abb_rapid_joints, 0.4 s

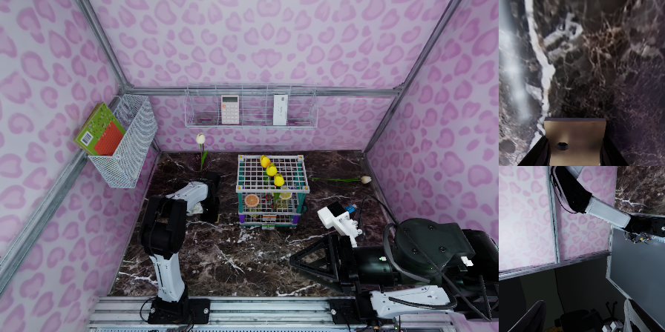R joints 86 63 103 -62 2 90, 25 -32 471, 8 92 -38, -4 -38 -92, 67. L joints -12 113 73 -49 -1 -100, 344 230 13, 0 0 -100, 100 -4 0, 41. Camera -81 59 886, 63 1 -77, 0 -100 -1
T_ROB_R: MoveAbsJ [86.4,62.9,102.7,-61.9,1.7,90.1], vmax, fine, tool0;
T_ROB_R: g_MoveTo 66.9;
T_ROB_L: MoveAbsJ [-12.1,112.6,72.9,-49.3,-0.5,-100.0], vmax, fine, tool0;
T_ROB_L: g_MoveTo 41.4;

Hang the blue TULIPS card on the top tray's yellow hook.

T_ROB_R: g_MoveTo 67.9;
T_ROB_L: MoveAbsJ [-12.0,110.3,76.0,-55.9,-0.4,-99.9], vmax, fine, tool0;
T_ROB_L: g_MoveTo 35.8;
